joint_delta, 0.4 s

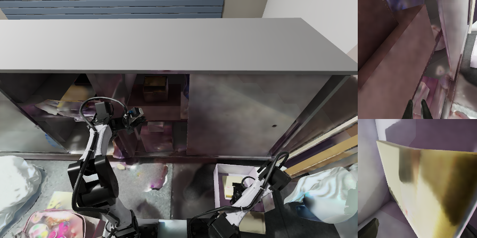R joints -53 146 32 45 -20 47, 215 -357 103, 48 -5 -88, -87 10 -48, 91. L joints 16 100 82 -33 62 71, 441 144 542, 53 -77 -37, -84 -39 -38, 8. Camera -78 -36 1148, 65 1 -76, -1 -100 -2

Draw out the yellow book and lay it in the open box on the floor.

R540552551412594511501 L500500501500500500501
